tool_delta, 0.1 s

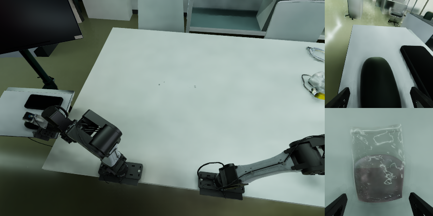R 689 819 228, 6 96 26, 100 -6 2, 94. L -563 700 392, -91 31 27, 21 -21 96, 90. Camera 858, -1 83 56, 100 1 0

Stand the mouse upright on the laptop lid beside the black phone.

R512482442499500497501 L524504469501502499501
